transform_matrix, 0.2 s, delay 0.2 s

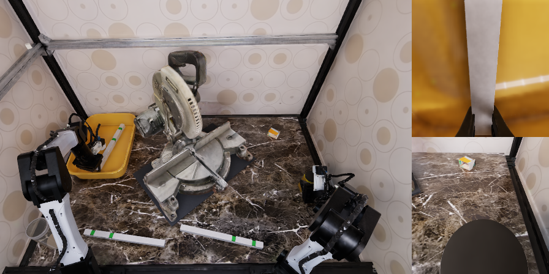R 318 -469 57, 88 5 -47, 5 -100 -1, 39. L 414 415 24, 4 -1 -100, -20 -98 0, 20. Camera -129 -65 882, 64 0 -77, -1 -100 -1
right matrix: 0.474 0.050 0.879 0.318 0.016 -0.999 0.048 -0.469 0.880 -0.009 -0.474 0.057; gripper: 0.039
left matrix: 0.978 -0.204 0.035 0.414 -0.204 -0.979 -0.008 0.415 0.036 0.000 -0.999 0.024; gripper: 0.020

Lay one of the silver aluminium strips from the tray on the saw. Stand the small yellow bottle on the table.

right matrix: 0.474 0.056 0.878 0.319 0.020 -0.998 0.053 -0.470 0.880 -0.008 -0.475 0.060; gripper: 0.086
left matrix: 0.978 -0.204 0.036 0.414 -0.204 -0.979 -0.007 0.414 0.037 0.000 -0.999 0.024; gripper: 0.000
